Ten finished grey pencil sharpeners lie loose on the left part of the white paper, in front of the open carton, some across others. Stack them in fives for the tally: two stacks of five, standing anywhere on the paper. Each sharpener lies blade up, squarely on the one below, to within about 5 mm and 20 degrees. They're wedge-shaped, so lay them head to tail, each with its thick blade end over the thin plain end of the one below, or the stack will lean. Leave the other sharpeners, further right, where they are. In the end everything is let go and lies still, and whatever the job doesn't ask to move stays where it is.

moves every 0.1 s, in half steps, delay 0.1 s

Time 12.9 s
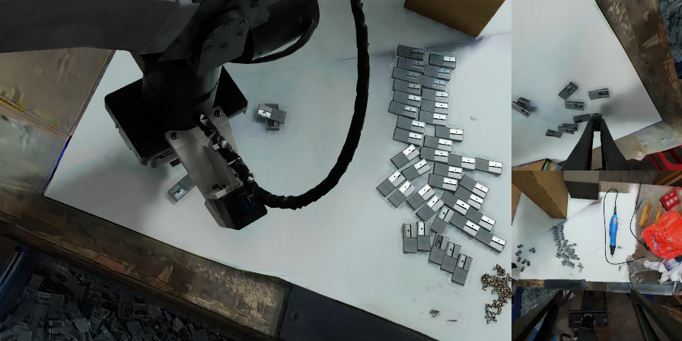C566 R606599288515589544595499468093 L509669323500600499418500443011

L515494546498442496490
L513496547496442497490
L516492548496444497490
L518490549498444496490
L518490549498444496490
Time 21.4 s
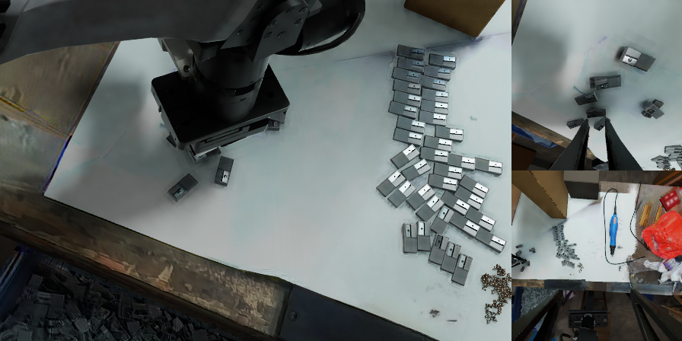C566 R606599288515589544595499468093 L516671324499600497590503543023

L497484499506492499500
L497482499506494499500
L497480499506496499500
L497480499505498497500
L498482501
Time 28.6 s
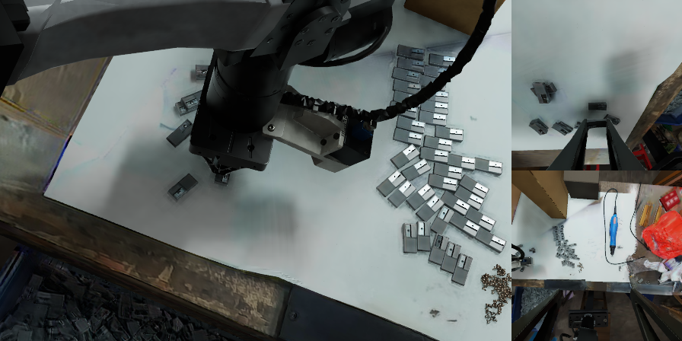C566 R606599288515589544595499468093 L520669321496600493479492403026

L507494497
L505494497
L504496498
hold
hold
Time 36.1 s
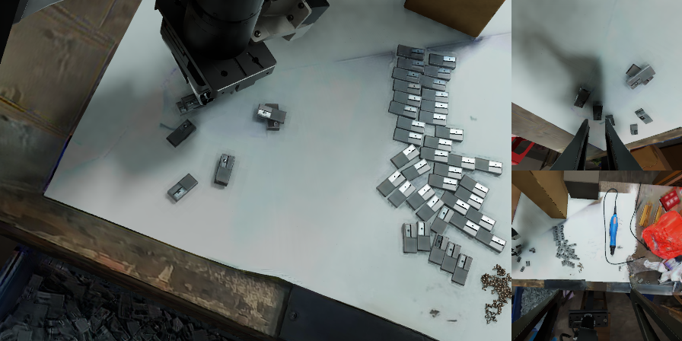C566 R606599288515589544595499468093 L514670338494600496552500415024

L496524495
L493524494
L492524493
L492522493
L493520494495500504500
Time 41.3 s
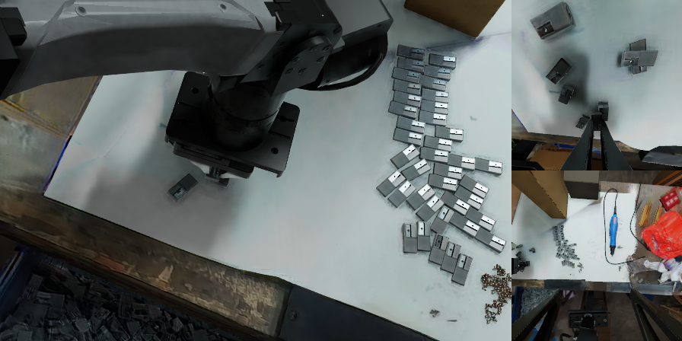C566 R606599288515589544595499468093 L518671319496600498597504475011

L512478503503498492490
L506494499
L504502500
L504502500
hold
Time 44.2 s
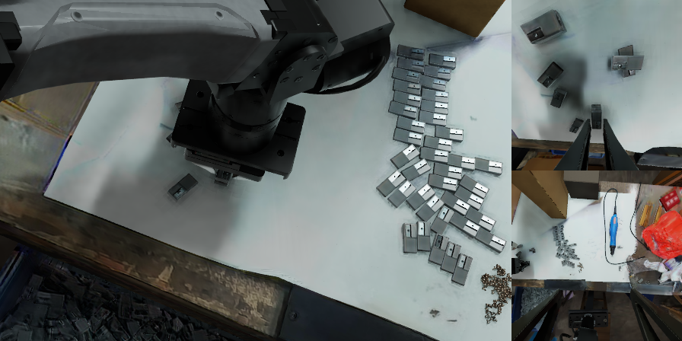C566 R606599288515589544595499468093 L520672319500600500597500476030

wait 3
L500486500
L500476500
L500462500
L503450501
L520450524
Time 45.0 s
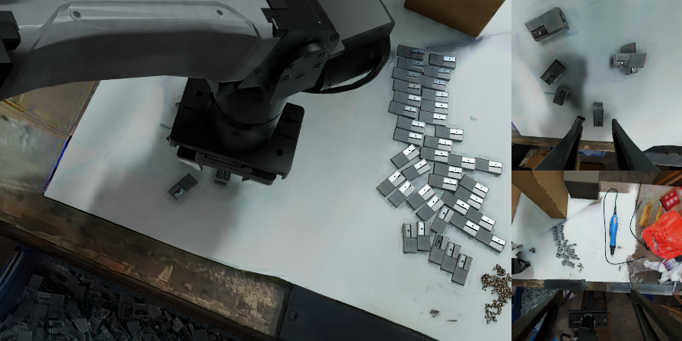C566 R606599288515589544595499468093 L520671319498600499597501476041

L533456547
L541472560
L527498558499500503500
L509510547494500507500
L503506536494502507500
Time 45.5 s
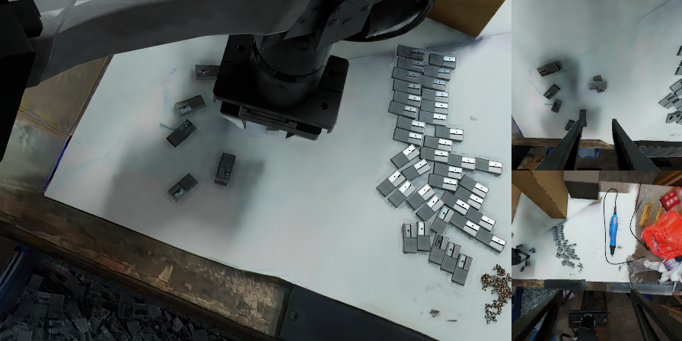C566 R606599288515589544595499468093 L529665327503600502597498476041

L504496527
L503498521
L500504515
L501510517
L501512517
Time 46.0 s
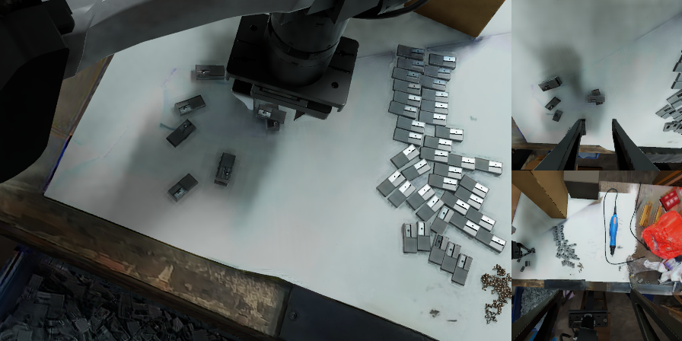C566 R606599288515589544595499468093 L531666332501600501597499475041

L500512518
L502510519
L500506515
L499504512
L494502507
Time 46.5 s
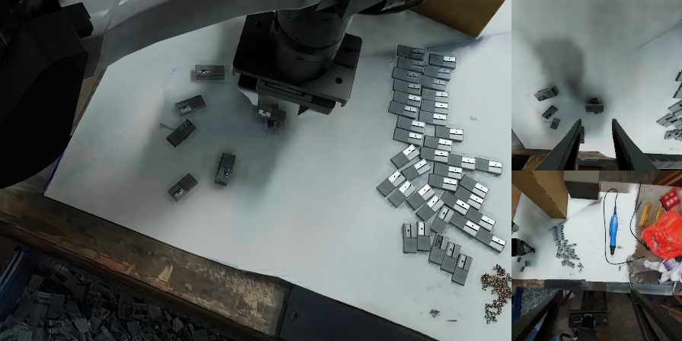C566 R606599288515589544595499468093 L533668334501600501597499475041

L496500506
L496500506
L497500508
L498500505
hold
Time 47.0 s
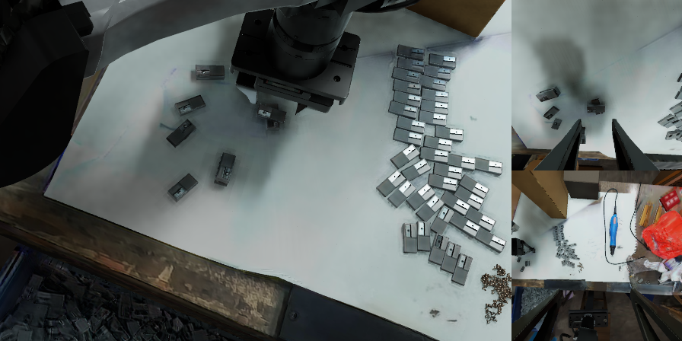C566 R606599288515589544595499468093 L532668335500600500597500475041

hold
hold
hold
hold
hold
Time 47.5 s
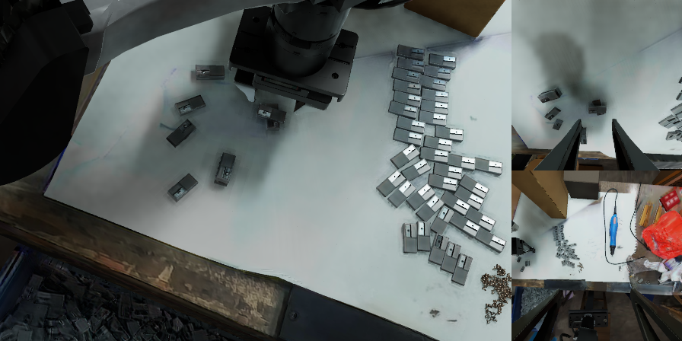C566 R606599288515589544595499468093 L532668335500600500597500475041

hold
L502508499
L500516500
L500520500
L500526500
L503524501
L503520501
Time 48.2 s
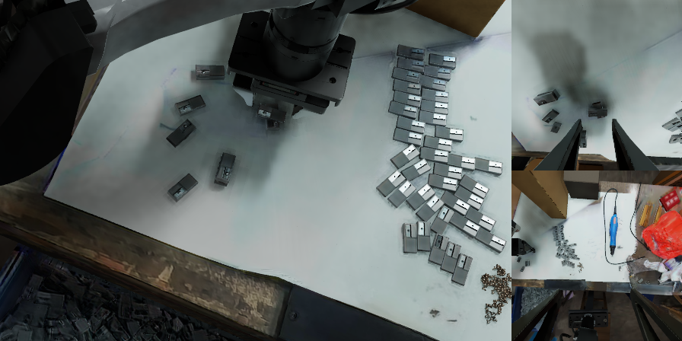C566 R606599288515589544595499468093 L532670335500600499597500475041

L503520501
L500520500501500502500
L502516499
L500516500
L503514501
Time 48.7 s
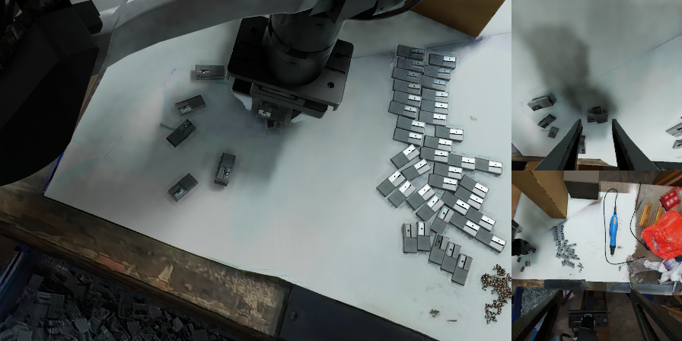C566 R606599288515589544595499468093 L532672335499600499597500475041

L503512501
L503510501
L503508501
L502508499
L502508499
L500508500
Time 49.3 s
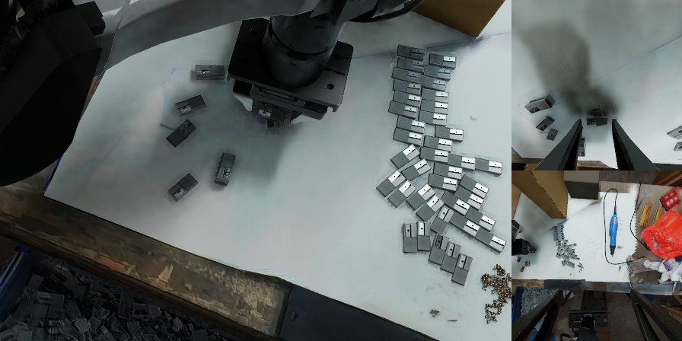C566 R606599288515589544595499468093 L532673335500600499597500475041

L498506501
hold
hold
hold
hold
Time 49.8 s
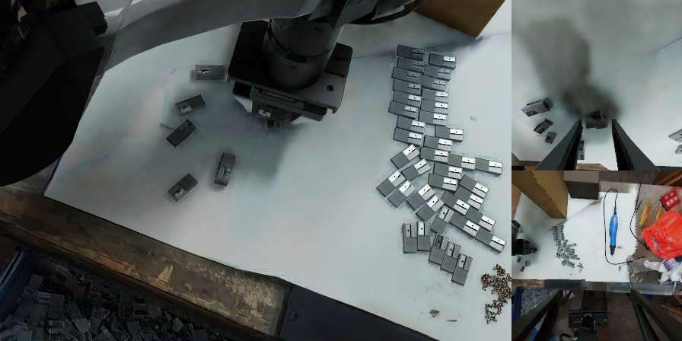C566 R606599288515589544595499468093 L532674335500600499597500475041

hold
hold
L498500501498500501477
L500500500498500501477
L499500498498500501488
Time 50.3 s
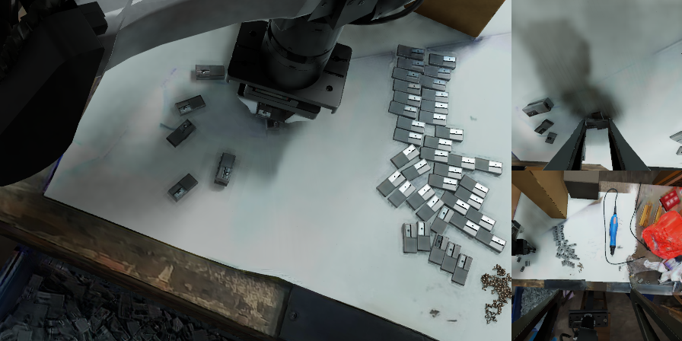C566 R606599288515589544595499468093 L532674335499600500597501475027

L501498497500500500493
L499498498500500500493
L499498498500500500493
L500490500
L500480500
L500466500497516499490
L500454500497532499490
L498450496496546497490
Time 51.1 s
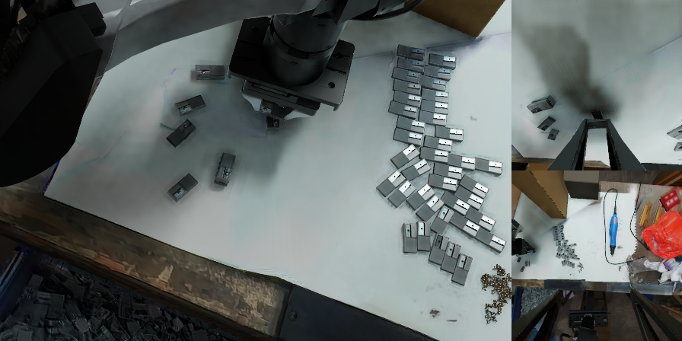C566 R606599288515589544595499468093 L532672336500600500596500472027

L493454490496554500490
L488466484494558501490
L486468480495562498490
L485476476494562496490
L485474472495562494490
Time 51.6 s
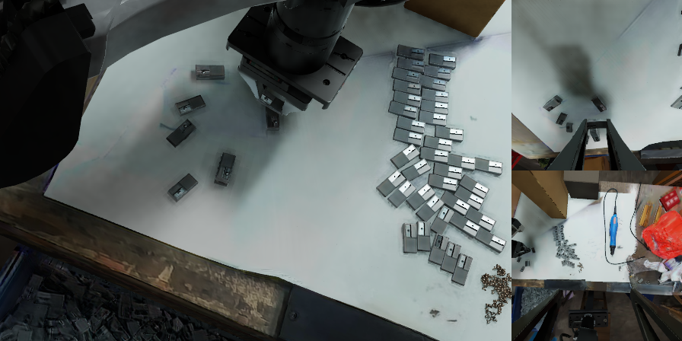C566 R606599288515589544595499468093 L530668334497600497583501444027

L495460476500562485490
L504448480501562479490
L507446481502562477490
L510454478502564477490
L506462475501564478490
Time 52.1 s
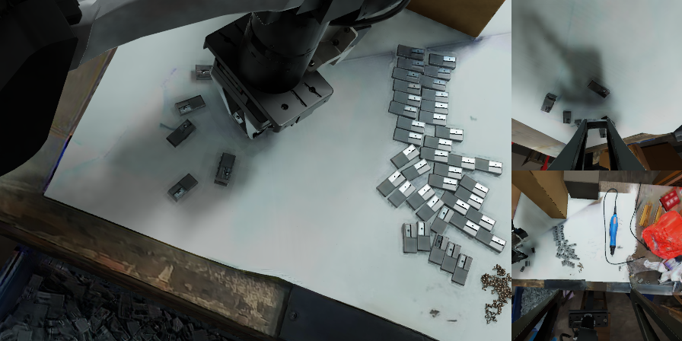C566 R606599288515589544595499468093 L524669330493600493559499419027

L506464475501564478490
L507464477501562478490
L507462477501562478490
L510462478500562476490
L510462480500558476490
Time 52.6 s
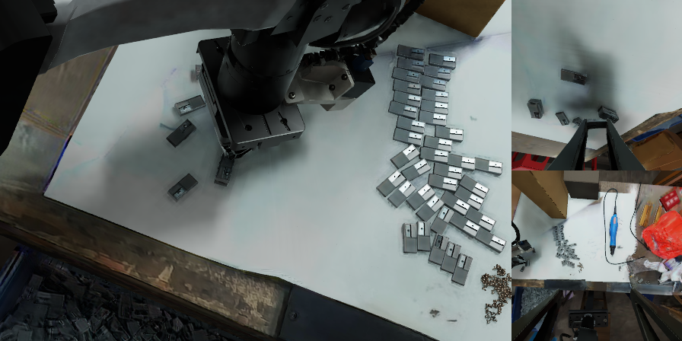C566 R606599288515589544595499468093 L521669325494599492527494404027

L515462484501546478490
L516464486501546478490
L515466484501550478490
L512466483500542480490
L513466485500544480490
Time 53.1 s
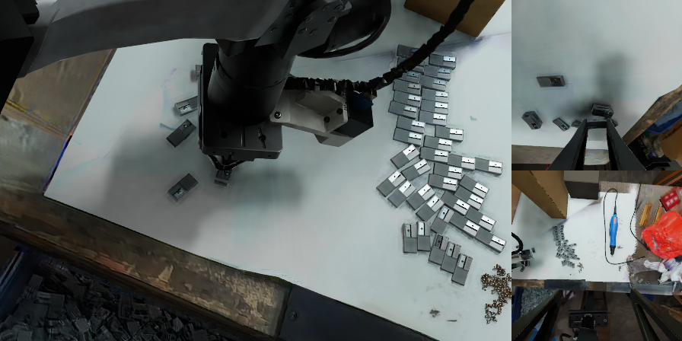C566 R606599288515589544595499468093 L520670322495599491498491400027

L514468487499550478490
L513468490500540480490
L515466491500526482490
L517464494500514482490
L517464494501508484490
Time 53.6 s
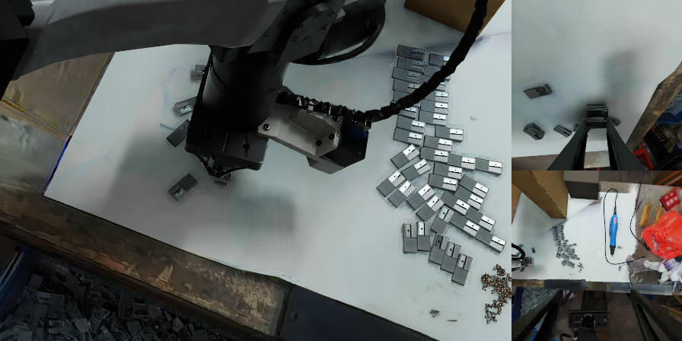C566 R606599288515589544595499468093 L519671321496599490478489403027

L516464492501506484490
L516462492501506484490
L515466495500504487490
L512478497500502491490
L505494497
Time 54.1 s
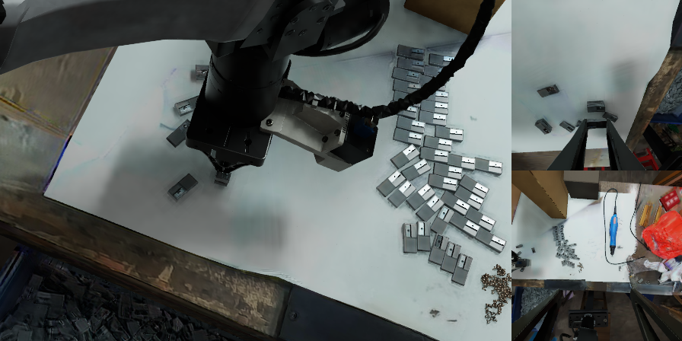C566 R606599288515589544595499468093 L521666321502600491474492404027

hold
hold
L500504500
L499504503
L499504503
L499504503
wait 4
L501510502
L500516500
L500522500500498500490
L498528501499496503490
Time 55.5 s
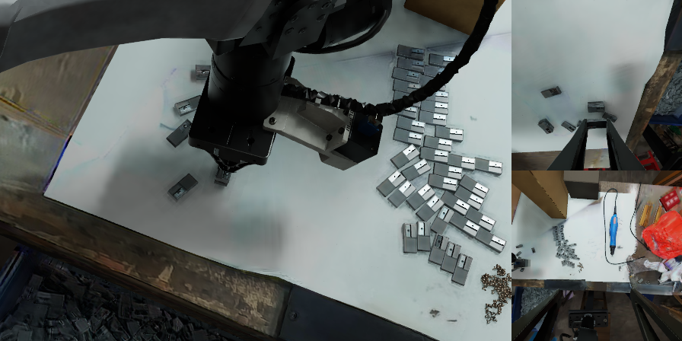C566 R606599288515589544595499468093 L522666321504600491473493404027

L495528498
L495528498
L494532496498498505490
L491534495496498506490
L489532496496496506490
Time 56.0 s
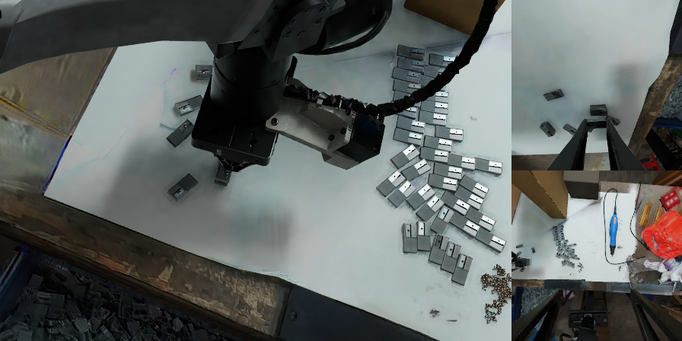C566 R606599288515589544595499468093 L523667321505600492473493404027

L491530495496496506490
L491526495496498506490
L491526495496498506490
L491524495496498506490
L491522495496498506490
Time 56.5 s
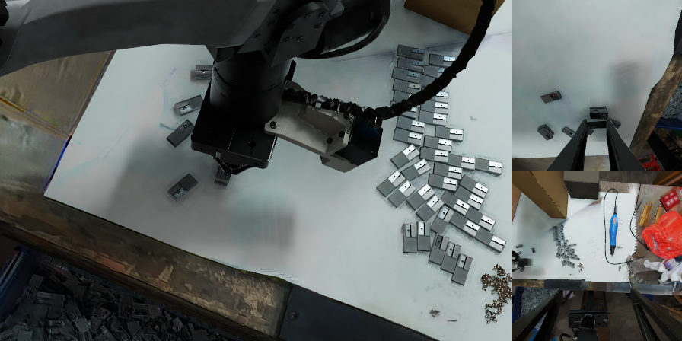C566 R606599288515589544595499468093 L523668321505600492473493404027

L491522495496498506490
L491522495496498506490
L491520495498498505490
L494512496
L496504497
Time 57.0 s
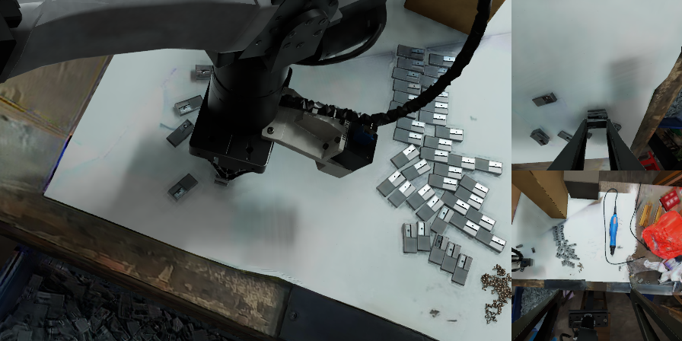C566 R606599288515589544595499468093 L522670320502600490474491404027

hold
hold
hold
hold
L498500501500500500514
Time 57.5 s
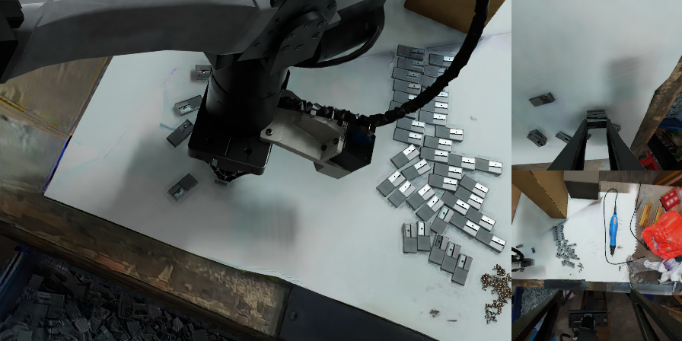C566 R606599288515589544595499468093 L522671320502600490475491404027

L500498500500500500514
L500498500500500500510
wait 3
L501488502
L501476502
L501462502501484502500
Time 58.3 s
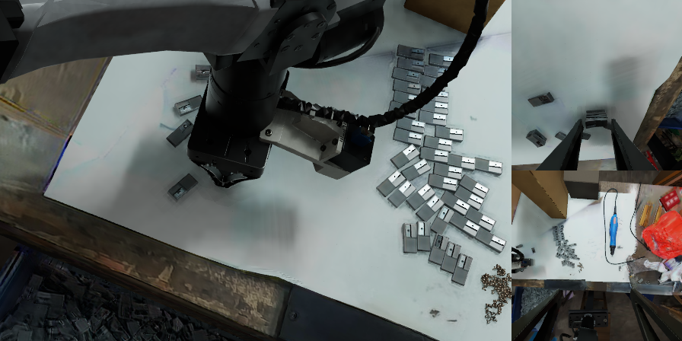C566 R606599288515589544595499468093 L521671320502599490475491404039

L503446501504470503500
L497446499504458503500
L489450496504452505500
L481456491504448505500
L476456491508446503500
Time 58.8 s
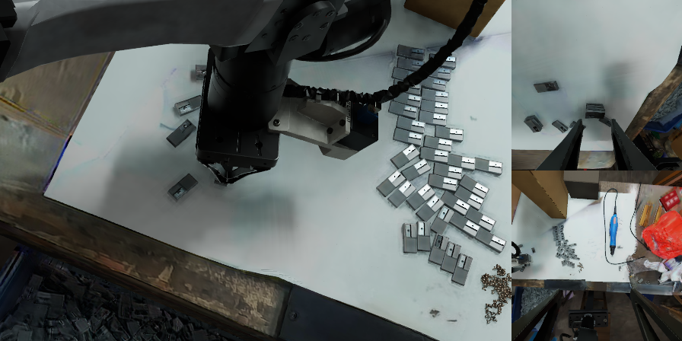C566 R606599288515589544595499468093 L521668320500600490494490401039

L470460488507446501500
L467466487509446500500
L471474489509446500500
L476480491510446498500
L482490495512446497500
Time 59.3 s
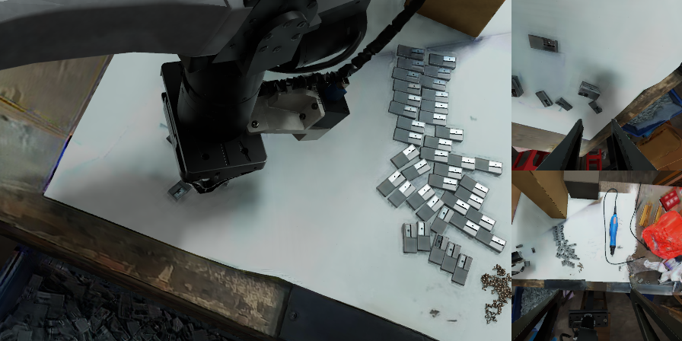C566 R606599288515589544595499468093 L513666316497600491527493404039

L486498498514446496500
L495504503514446496500
L501506506513446494500
L507502510515446493500
L510496511515446493500
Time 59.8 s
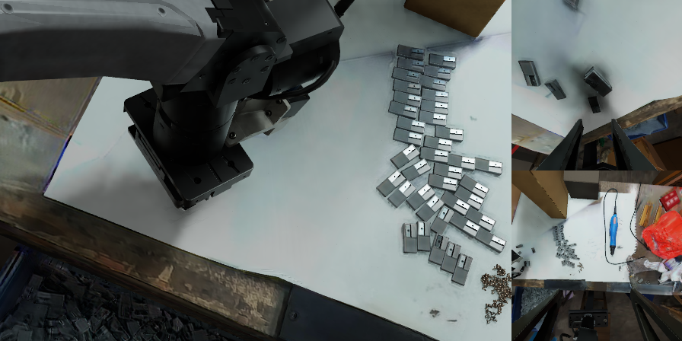C566 R606599288515589544595499468093 L509670314496600493556497417039

L511496510512460492500
L511498510512476492500
L509498509510488493500
L509498509508494494500
L509498509508496494500
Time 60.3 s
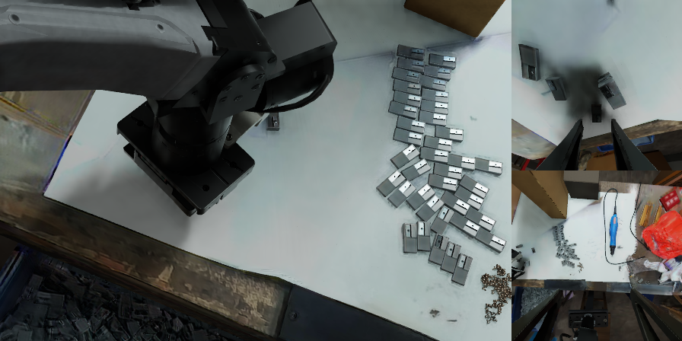C566 R606599288515589544595499468093 L509674314498600496571499430039

L506500508507498497500
L503502507505500497500
L503500507505500497500
L501502506
L500502504
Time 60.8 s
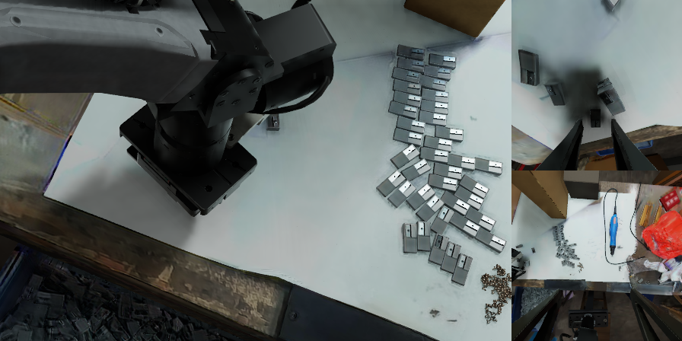C566 R606599288515589544595499468093 L510675314499600497572498430039

L500502504
L500500504
L500502504
L500500504
L500500504
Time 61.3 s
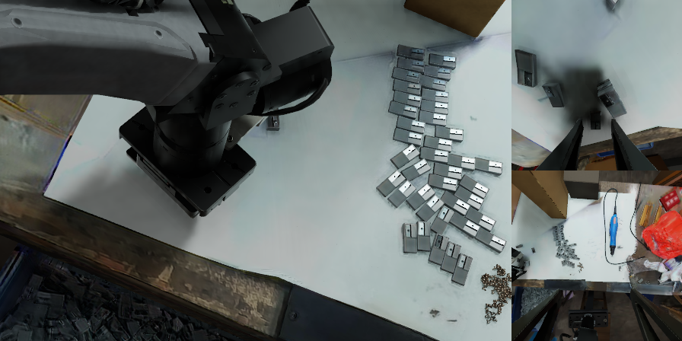C566 R606599288515589544595499468093 L510675314500600497572498430039

L500500504
L500500504
L500500504
L500500504
L500500504
L500500504
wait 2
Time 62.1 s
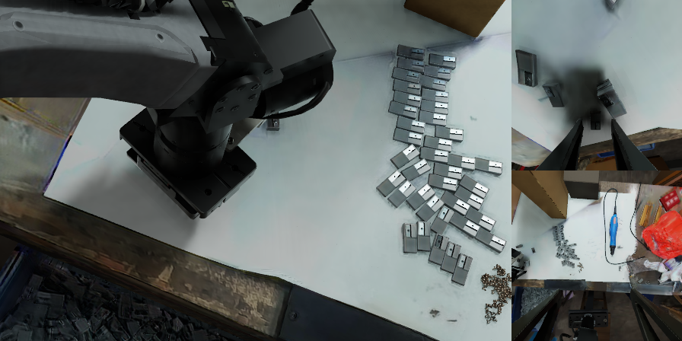C566 R606599288515589544595499468093 L510675314499600499571500430039

hold
hold
L500500500500500500468
L500500500500500500468
L497500499500500500484
L496498497
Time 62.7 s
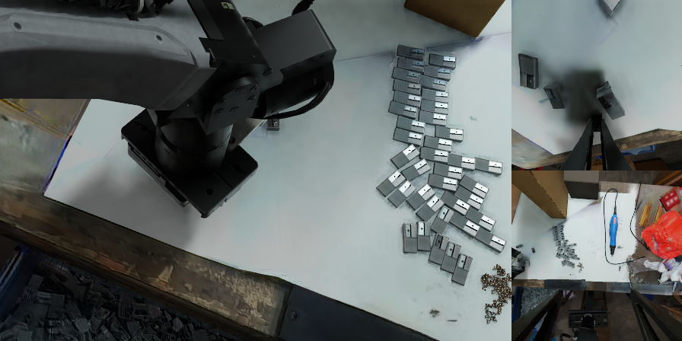C566 R606599288515589544595499468093 L511675315500600500571499430012

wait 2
L496488497
L497476499
L497464499
L497450499
L502436499500484500490
L506424504501470497490
L517424508500458496490
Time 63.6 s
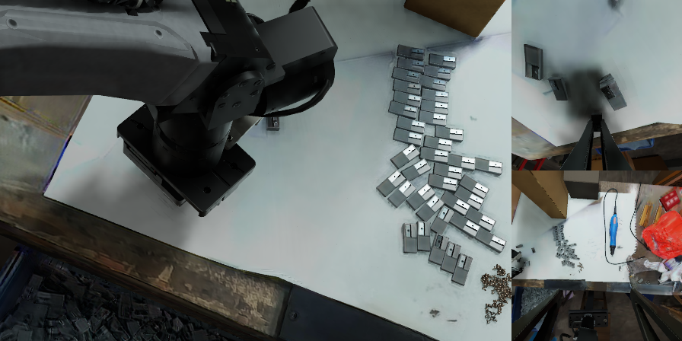C566 R606599288515589544595499468093 L509673314498600498574501432012

L525430511501452497490
L532448512499452498490
L532468512498458501490
L525490506495466504490
L517504503493472508490
